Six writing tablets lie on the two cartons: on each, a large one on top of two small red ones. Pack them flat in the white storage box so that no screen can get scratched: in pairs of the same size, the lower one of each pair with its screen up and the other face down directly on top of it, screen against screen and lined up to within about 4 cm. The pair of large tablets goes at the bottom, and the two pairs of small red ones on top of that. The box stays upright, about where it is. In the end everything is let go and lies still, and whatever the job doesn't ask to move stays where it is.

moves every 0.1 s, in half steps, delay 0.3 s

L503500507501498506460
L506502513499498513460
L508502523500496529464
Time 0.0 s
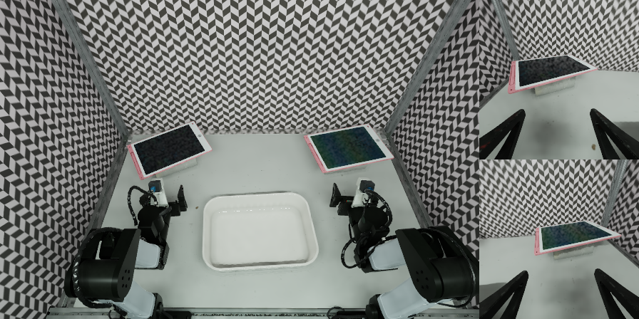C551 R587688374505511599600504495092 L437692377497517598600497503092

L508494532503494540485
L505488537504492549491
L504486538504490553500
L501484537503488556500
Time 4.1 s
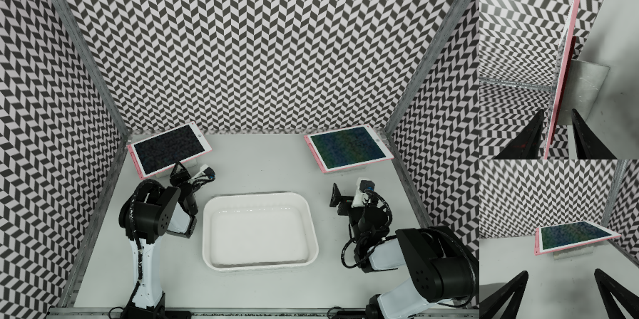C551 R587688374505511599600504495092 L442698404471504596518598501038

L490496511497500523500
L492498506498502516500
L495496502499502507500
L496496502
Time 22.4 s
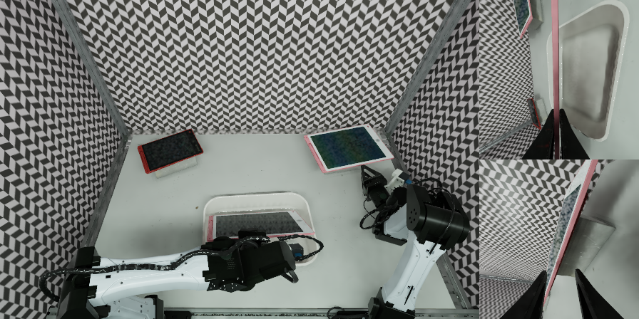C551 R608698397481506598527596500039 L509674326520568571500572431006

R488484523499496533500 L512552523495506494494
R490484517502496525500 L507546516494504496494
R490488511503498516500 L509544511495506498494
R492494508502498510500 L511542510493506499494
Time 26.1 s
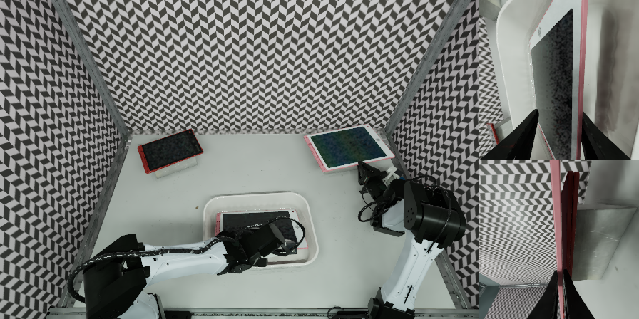C551 R605695402478505597500600495006 L513704333525583550500552415054

R475420474517502444495 L491518465443500499500
R474430472516504443495 L487508462444502501500
R474432470515506441495 L489470465468502501500
R471432469517508440495 L491440471488502503500
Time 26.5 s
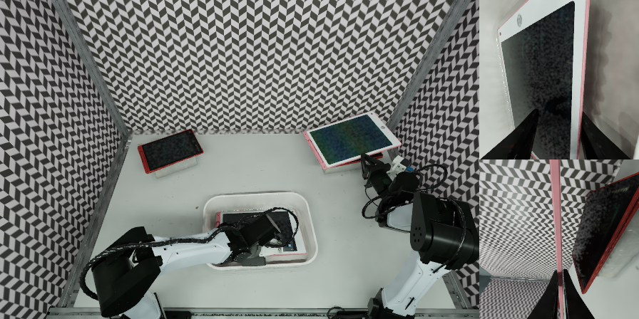C551 R602680399477503597518598501006 L511711331526592529502530405054

R469434465517508440495 L485420485499502503500
R469438465517508440495 L475404502504498500500
R469442464517508440495 L462408517508494499500
R466446463517510440495 L446424522510490502500
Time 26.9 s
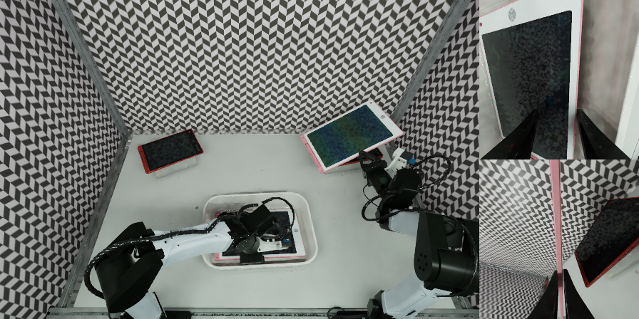C551 R596670394477505597544590506006 L510709329526595517503517401054

R463450462517510440495 L434440529511484506500
R462452460517510440495 L434444534514480507500
R464454459517512440495 L435446540517478508500
R466458458517512440495 L433448545518476507500
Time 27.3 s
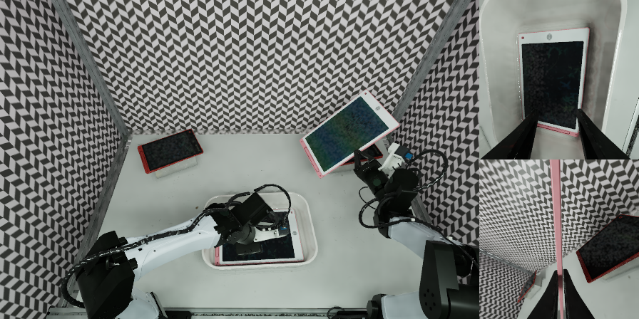C551 R588662388478505598568573511006 L507695333529592525509523403054

R464460459513512440495 L430452549519476509500
R467464460511512441495 L429456551518476507500
R468468462504512441495 L429460551520476506500
R469470464500512441495 L431462552522478505500
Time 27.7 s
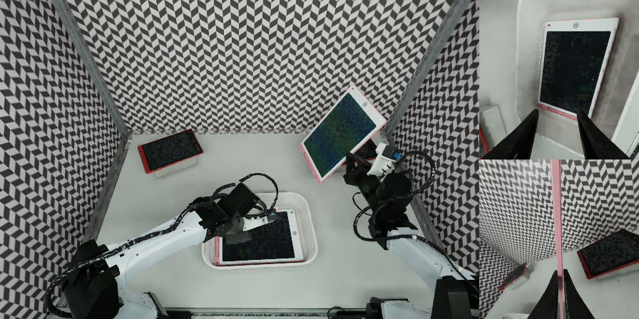C551 R579656381480505598586549515006 L498689341524590537520532408054

R469468464498510442495 L432466554525480507500
R468460466498510442495 L432474554523480507500
R469454465501508443495 L430486555523480507500
R469454465499508444495 L433490556523480507500
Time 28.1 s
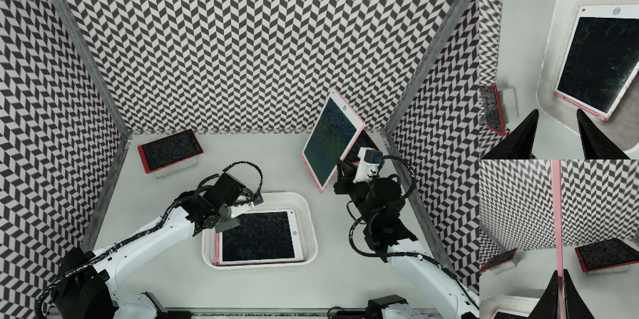C551 R569655373481513597596522516006 L488683351516585549533542416054

R471458465498506446495 L433490556525482507500
R471462465498506446495 L436488559527484506500
R471464465499506448495 L437488561528484505500
R471466465499504448495 L440490562529484507500
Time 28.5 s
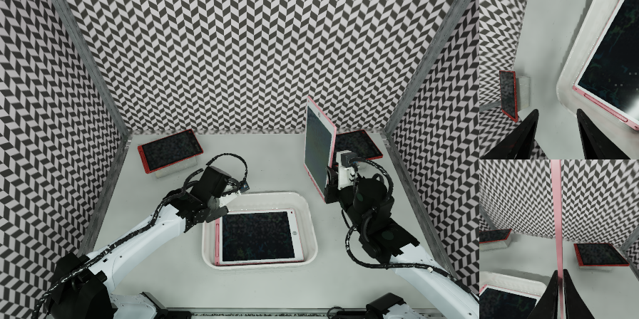C551 R560653366482523596598493520006 L478682361507579560541553426054

R471468465497504449495 L443494563529486507500
R471474469495504450495 L443498565529486507500
R468484468494502448495 L444506566529486507500
R468490468493500449495 L445514568529486507500
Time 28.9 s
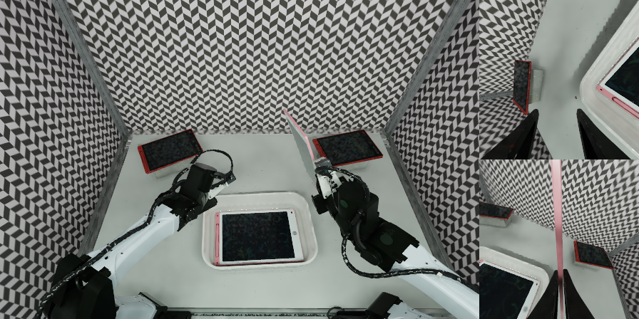C551 R550651358484532593590467527006 L467683370498571570548562438054

R468492468493500450495 L449518567529488507500
R468490468493498450495 L449518568531488506500
R468492468494498452495 L454520569533490505500
R468496468493496450495 L456522568533490505500
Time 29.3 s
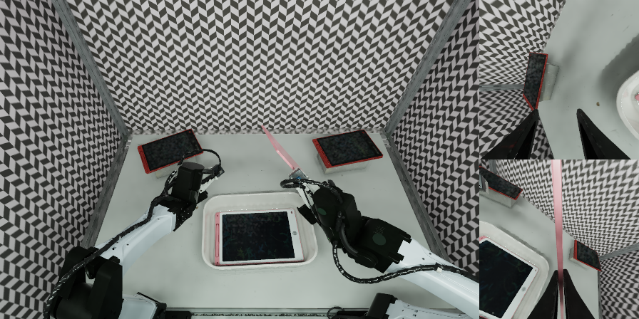C551 R541651351486542590575445537006 L457685380489561578551571452054

R468502468493494450495 L460526564529494502500
R468506468493492450495 L462528563525496498500
R468508468493490450495 L471536557520498496500
R468510468494488452495 L478544554515502494500
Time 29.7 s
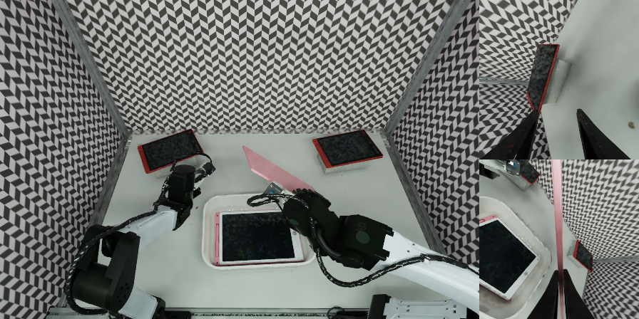C551 R531652344489551586555432548006 L448693389482551584552577464054

R468512468492486453495 L496532535511506495500
R468516468492486453495 L505510522507508497500
R470518472493484455495 L512490512507508497500
R473522475492484458495 L512490508505506498500
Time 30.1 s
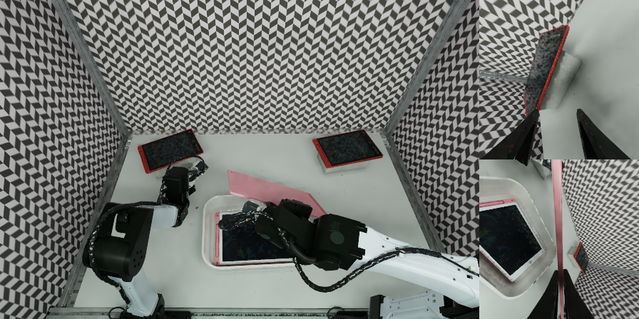C551 R522655337492560580532426559006 L441701397477545586554579472054

R482520479494486466495 L511496504502506499500
R486516484498490475495 L510500502
R488514488501496482495 L509502500
R488512492501498488495 L506504499
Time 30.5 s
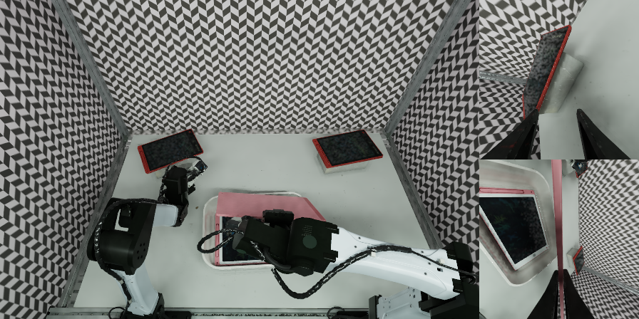C551 R516659331495566575509425566006 L441701399479542588555580475054

R488510497503502492495 L504504500
R490508498504502494495
R490504498505504496495
R488504499505504496495
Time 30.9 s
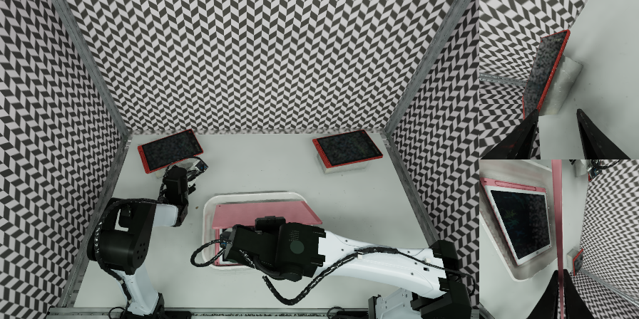C551 R513662328497569573499427569006 L442701399481542589555579474054

R489506500505504496495
R493504503505506498495
R498500505505506498495
R501498506504508500495
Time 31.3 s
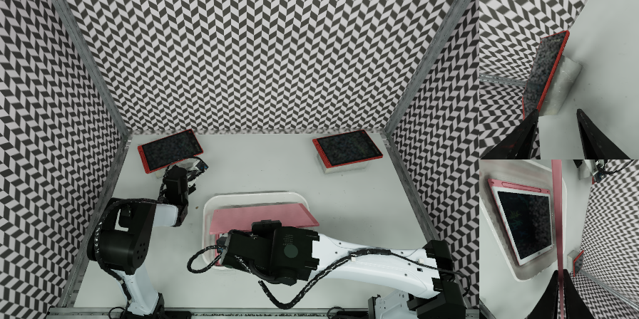C551 R511664326497569572496428569006 L442701399481542589555579474054

R501496508506508499495
R501496508506508499495
R501496508506506499495
R501496508506506499495
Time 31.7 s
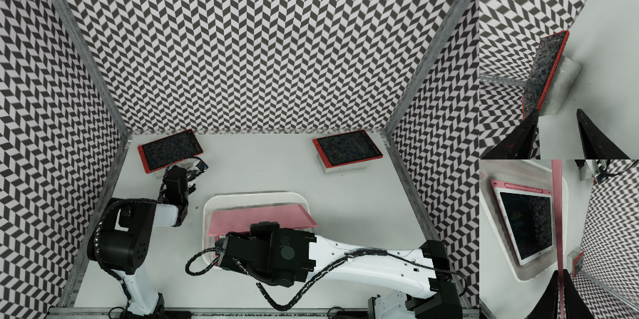C551 R511665326497569572495428569006 L442701399481542589555579474054

R503494507506504499495
R503492507506504499495
R502494505
R502496504
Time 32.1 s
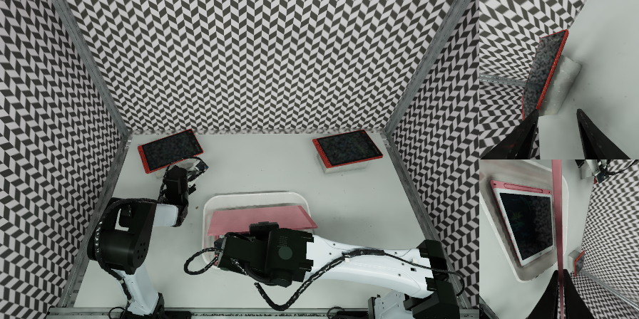C551 R510665326498569572496428569006 L442701399481543588555579474054

hold
hold
hold
hold
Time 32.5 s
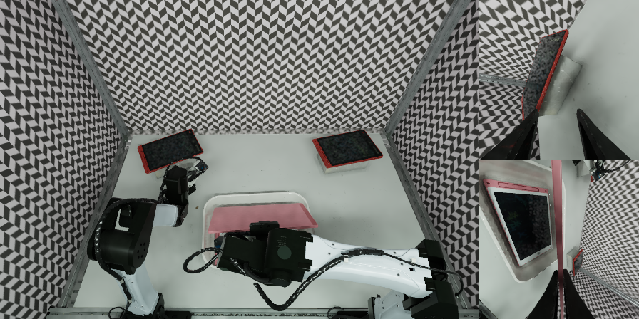C551 R511664327499568574497426568006 L442701399481543588555579474054

R500514504 L489500520499502512522
R499526512497498499495 L478502540496504526522
R497552523496498500495 L469502562497506537513
R499574531493498499495 L456500572496506541500
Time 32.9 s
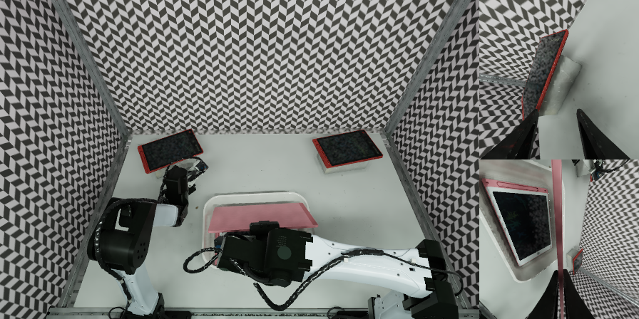C551 R511664327499567574497426567006 L442701399481543588554580473058

R497586538489498500495 L457506570495508544500
R490586537489496505495 L460508564493508544500
R482586534488492508495 L476522539490512542500
R477590532488492508495 L487532519486514537500
